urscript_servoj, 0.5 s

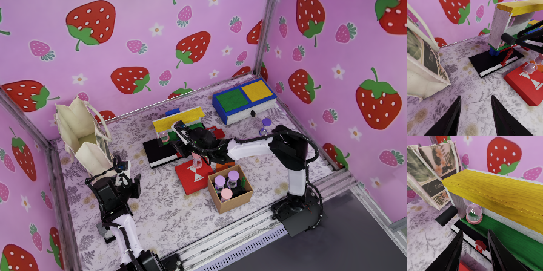R joints 45 106 65 19 12 6, 412 47 167, 80 48 -37, 51 -86 -2, 41. L joints 7 65 34 -5 32 21, 334 258 157, 75 -44 -50, -50 -86 1, 51. Camera -185 196 1096, 50 -24 -83, -43 -90 -1
servoj([0.7771, 1.8521, 1.1417, 0.3242, 0.2116, 0.1085]) # right
rq_move(144) # right
servoj([0.1291, 1.1334, 0.5949, -0.0902, 0.5598, 0.3662]) # left
rq_move(118) # left

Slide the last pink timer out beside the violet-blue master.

servoj([0.7910, 1.8981, 1.1955, 0.3378, 0.2593, 0.1093]) # right
rq_move(147) # right
rq_move(115) # left
